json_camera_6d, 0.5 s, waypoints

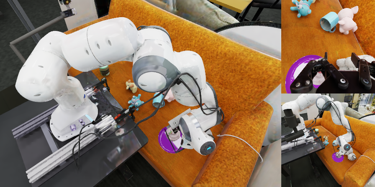R 234 163 966, -12 -17 98, 86 -51 1, 64. Camera 1056, 0 -56 -83
{"arm": {"position": [0.234, 0.163, 0.966], "rotation": [-0.496, -0.842, -0.211, 0.860, -0.510, 0.013], "gripper": 0.064}}

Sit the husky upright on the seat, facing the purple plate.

{"arm": {"position": [0.392, 0.257, 0.900], "rotation": [-0.837, -0.485, 0.252, 0.481, -0.873, -0.081], "gripper": 0.064}}
